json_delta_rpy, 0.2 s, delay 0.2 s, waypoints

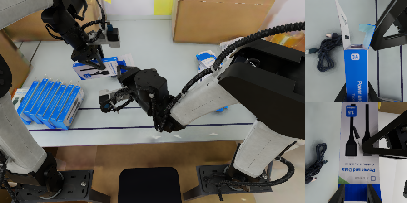R 313 70 146, 83 54 -13, 5 17 98, 32. L 340 136 155, -4 -43 -90, -100 0 4, 22. Camera -75 -8 554, 55 -4 -83, -4 -100 2

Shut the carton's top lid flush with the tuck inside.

{"right": {"position": {"x": 1.4, "y": -1.2, "z": 2.2}, "rotation": {"roll": 0.5, "pitch": 0.0, "yaw": -0.6}, "grip": 0.32}, "left": {"position": {"x": 1.1, "y": 1.1, "z": -0.3}, "rotation": {"roll": 0.5, "pitch": -0.2, "yaw": -0.6}, "grip": 0.21}}
